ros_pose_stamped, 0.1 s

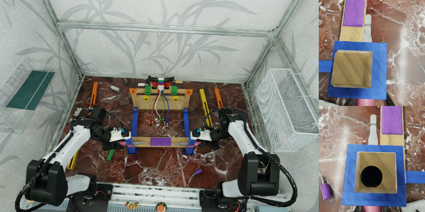R 227 -199 114, -4 59 -81, 100 7 0, 20. L 201 176 115, 5 -60 -80, -99 -11 1, 32. Camera -155 -23 967, 57 3 -82, 6 -100 0
right_pose: {position: {x: 0.2268, y: -0.1986, z: 0.1145}, orientation: {x: -0.649, y: -0.695, z: -0.212, w: 0.225}}
right_gripper: {position: 0.0203}
left_pose: {position: {x: 0.2006, y: 0.1762, z: 0.1151}, orientation: {x: 0.708, y: -0.632, z: 0.230, w: 0.216}}
left_gripper: {position: 0.0315}

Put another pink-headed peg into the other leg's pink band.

right_pose: {position: {x: 0.2262, y: -0.1982, z: 0.1145}, orientation: {x: -0.647, y: -0.696, z: -0.213, w: 0.226}}
right_gripper: {position: 0.0180}
left_pose: {position: {x: 0.2023, y: 0.1796, z: 0.1143}, orientation: {x: 0.709, y: -0.634, z: 0.232, w: 0.205}}
left_gripper: {position: 0.0304}
